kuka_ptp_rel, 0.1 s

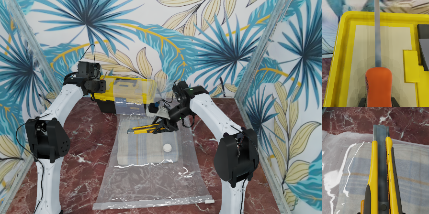R joints 19 114 108 -71 -49 -74, 350 -40 210, -14 76 -63, 98 18 -1, 35. L joints -3 135 133 -40 0 -1, 633 256 191, 74 -5 -67, -7 -100 0, 22. Camera -79 -59 798, 68 -1 -73, 0 -100 1

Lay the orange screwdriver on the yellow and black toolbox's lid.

R: GRIP(0.0)
L: PTP_REL {A1 0.04, A2 0.30, A3 0.08, A4 0.29, A5 0.03, A6 0.11}
L: GRIP(0.0)
